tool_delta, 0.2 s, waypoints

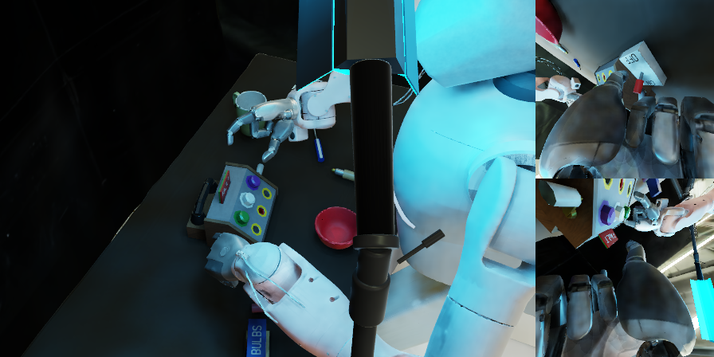R -42 843 868, -41 43 -81, 91 27 -32, 72, tips -51 -60 201, -49 -145 199, -20 -80 96, 0 -81 91, 19 -87 80. L -63 932 655, 11 87 49, -98 0 21, 41, tips -44 76 199, -43 128 200, -19 77 100, 2 78 95, 21 84 84. Camera 984, 0 73 68, 100 0 0

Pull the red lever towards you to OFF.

R501507504494509487498 L501486502500500500500
